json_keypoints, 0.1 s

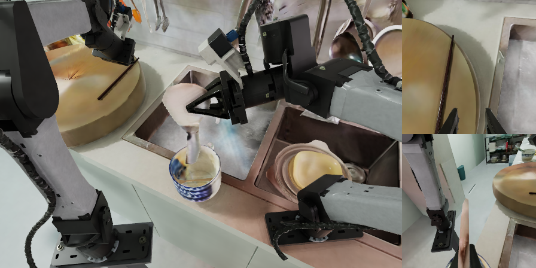R 155 11 422, -1 97 -24, 98 -4 -20, 8. L 464 195 338, 61 -10 -79, -32 -94 -13, 31. Camera -165 11 722, 64 -2 -77, -8 -100 -3
{"right": {"points": [156.2, -105.5, 450.1, 141.2, 11.6, 424.4, 168.1, 10.6, 419.0]}, "left": {"points": [391.5, 206.7, 432.7, 456.2, 170.5, 334.8, 472.6, 218.8, 341.3]}}

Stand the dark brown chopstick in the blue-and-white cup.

{"right": {"points": [161.0, -104.9, 424.7, 156.4, 12.2, 397.0, 176.0, 10.5, 393.5]}, "left": {"points": [435.0, 217.0, 416.2, 483.3, 184.5, 308.1, 502.3, 231.8, 314.7]}}
